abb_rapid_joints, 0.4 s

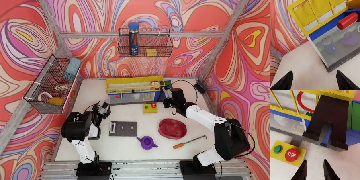R joints 20 89 54 -5 0 -3, 410 -154 148, 72 25 -64, 37 -93 5, 29. L joints 3 106 17 80 12 29, 394 290 102, 98 -16 -15, -21 -86 -46, 79. Camera -118 65 891, 64 -1 -77, -1 -100 0
T_ROB_R: MoveAbsJ [20.4,89.0,54.1,-4.9,0.4,-2.7], vmax, fine, tool0;
T_ROB_R: g_MoveTo 28.8;
T_ROB_L: MoveAbsJ [2.7,105.5,17.0,80.1,12.2,29.3], vmax, fine, tool0;
T_ROB_L: g_MoveTo 78.7;

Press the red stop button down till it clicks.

T_ROB_R: MoveAbsJ [25.5,101.0,70.9,-24.7,-4.3,-6.7], vmax, fine, tool0;
T_ROB_R: g_MoveTo 2.4;
T_ROB_L: MoveAbsJ [6.3,109.5,21.1,85.1,29.2,42.2], vmax, fine, tool0;
T_ROB_L: g_MoveTo 68.7;
